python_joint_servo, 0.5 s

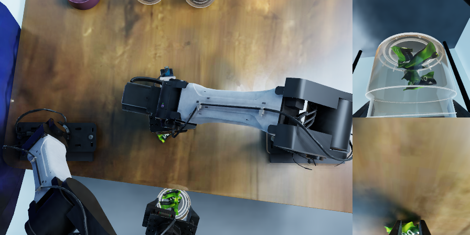R joints 79 109 68 -47 -12 73, 31 28 18, -19 8 -98, 10 -99 -10, 21. L joints -132 125 80 -58 -22 59, -173 20 -17, 43 -9 -90, 24 97 2, 81. Camera 2 2 864, 6 1 -100, 1 -100 -1
right.servo_j([1.378, 1.898, 1.180, -0.814, -0.202, 1.272])
right.gripper.move(0.021)
left.servo_j([-2.300, 2.189, 1.393, -1.021, -0.388, 1.032])
left.gripper.move(0.081)

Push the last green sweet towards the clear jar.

right.servo_j([1.658, 1.915, 1.191, -0.857, -0.202, 1.505])
right.gripper.move(0.020)
left.servo_j([-2.301, 2.193, 1.398, -1.034, -0.396, 1.027])
left.gripper.move(0.071)
